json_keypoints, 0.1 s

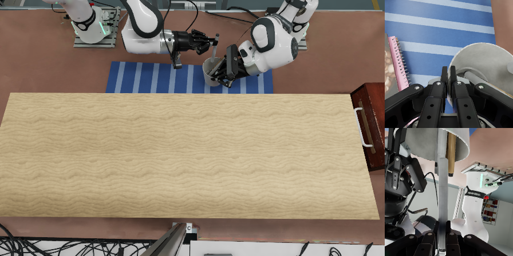R 248 104 269, -19 95 -24, -95 -24 -21, 12. L 342 113 147, -10 -71 -69, -99 0 14, 7. Camera 880 27 1034, -32 -1 -95, -1 100 -1
{"right": {"points": [271.4, -9.9, 297.4, 263.8, 108.3, 272.1, 233.1, 100.4, 265.3]}, "left": {"points": [353.8, 198.4, 230.5, 328.9, 112.9, 149.0, 355.1, 112.8, 145.3]}}

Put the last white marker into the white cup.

{"right": {"points": [295.4, -11.2, 233.6, 287.4, 105.5, 205.0, 268.4, 101.3, 200.3]}, "left": {"points": [353.7, 198.7, 230.3, 332.0, 113.0, 148.5, 352.0, 112.9, 145.7]}}
